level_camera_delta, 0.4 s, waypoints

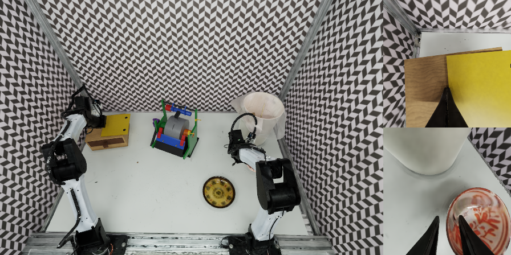R 273 836 485, 46 81 37, 80 -19 -57, 35. L -502 778 666, -4 84 54, 100 4 3, 0. Camera 887, -1 78 63, 100 1 0

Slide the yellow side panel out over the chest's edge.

R500500500500500500501 L519501501500504497500
